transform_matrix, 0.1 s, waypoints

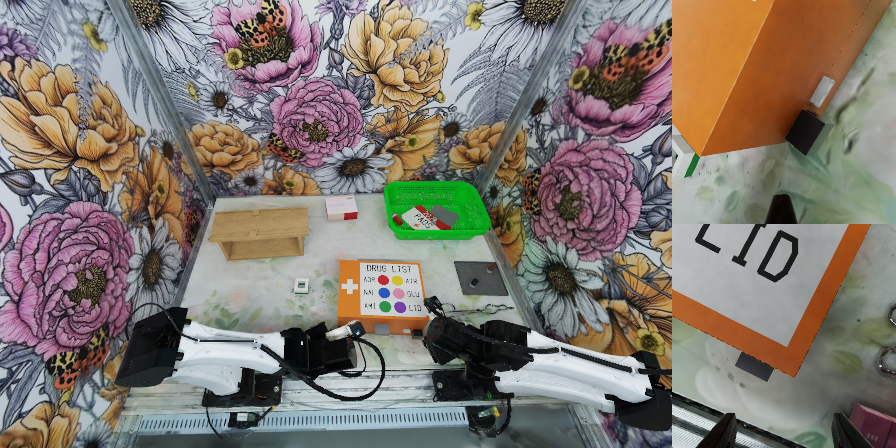R 102 -210 93, 44 16 -88, 39 -92 3, 57. L 120 74 90, 62 -24 -75, -76 -43 -49, 0. Camera -155 65 881, 65 -2 -76, -2 -100 0
right matrix: 0.808 0.390 0.442 0.102 0.358 -0.920 0.158 -0.210 0.468 0.031 -0.883 0.093; gripper: 0.057
left matrix: 0.206 -0.761 0.615 0.120 -0.870 -0.430 -0.241 0.074 0.448 -0.486 -0.750 0.090; gripper: 0.000

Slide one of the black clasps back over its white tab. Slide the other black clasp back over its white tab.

right matrix: 0.781 0.406 0.474 0.109 0.396 -0.909 0.128 -0.216 0.483 0.088 -0.871 0.092; gripper: 0.058
left matrix: 0.204 -0.749 0.630 0.122 -0.869 -0.435 -0.235 0.077 0.451 -0.500 -0.740 0.090; gripper: 0.001
